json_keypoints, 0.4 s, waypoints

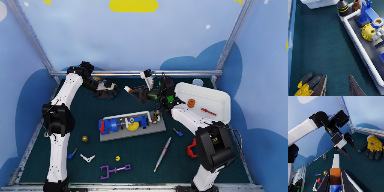R 405 -5 275, 32 94 -13, 81 -34 -48, 16. L 491 134 153, 6 -71 -70, -95 18 -27, 37. Camera -125 -58 883, 64 -1 -77, -1 -100 0
{"right": {"points": [366.8, -117.9, 289.8, 390.1, 1.0, 283.3, 419.6, -11.3, 265.9]}, "left": {"points": [483.7, 219.1, 237.7, 464.3, 139.6, 145.4, 518.4, 129.1, 160.9]}}

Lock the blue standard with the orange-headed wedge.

{"right": {"points": [366.8, -117.9, 289.8, 396.7, -1.8, 279.4, 413.0, -8.5, 269.9]}, "left": {"points": [385.3, 177.3, 377.5, 406.5, 115.8, 272.7, 442.8, 92.4, 309.0]}}
